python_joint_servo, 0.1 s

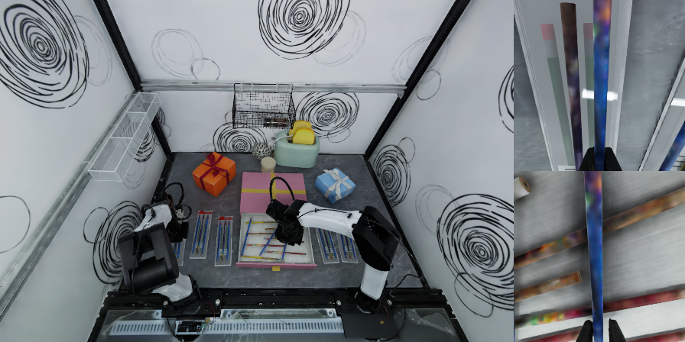R joints 51 108 72 -54 -1 69, 214 -48 33, -1 0 -100, -32 -95 1, 15. L joints 20 88 48 -50 -1 15, 223 397 34, 1 2 -100, 10 -99 -2, 6. Camera -117 97 884, 64 -2 -77, -1 -100 2
right.servo_j([0.892, 1.894, 1.255, -0.947, -0.013, 1.203])
right.gripper.move(0.015)
left.servo_j([0.343, 1.542, 0.837, -0.864, -0.023, 0.270])
left.gripper.move(0.006)

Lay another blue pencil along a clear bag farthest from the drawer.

right.servo_j([0.890, 1.898, 1.255, -0.942, -0.012, 1.202])
right.gripper.move(0.016)
left.servo_j([0.340, 1.565, 0.822, -0.850, -0.013, 0.282])
left.gripper.move(0.000)
